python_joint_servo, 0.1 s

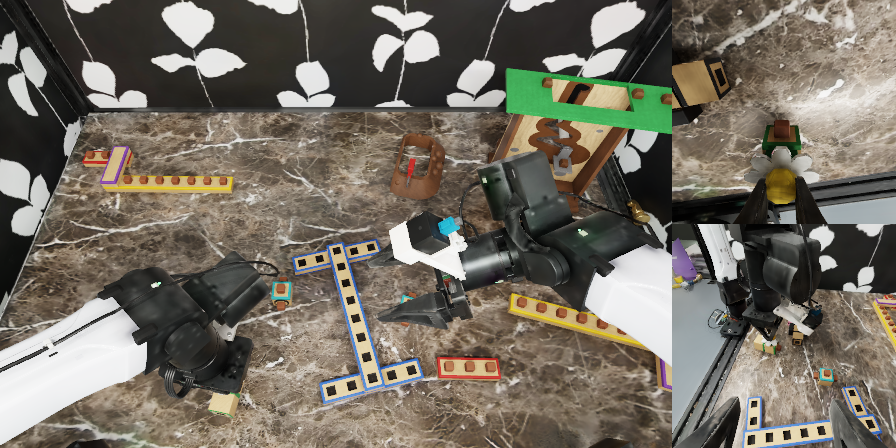R joints 24 76 57 -36 -62 -50, 209 -46 236, -12 92 -37, 99 12 -3, 65. L joints -42 74 48 -63 0 -32, 145 168 84, 0 -2 -100, -19 -98 2, 20. Camera 1 5 712, 53 1 -85, 0 -100 -1
right.servo_j([0.427, 1.328, 0.992, -0.620, -1.090, -0.877])
right.gripper.move(0.065)
left.servo_j([-0.737, 1.299, 0.842, -1.096, 0.006, -0.550])
left.gripper.move(0.020)

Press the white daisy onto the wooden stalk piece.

left.servo_j([-0.737, 1.295, 0.839, -1.098, 0.007, -0.554])
left.gripper.move(0.000)
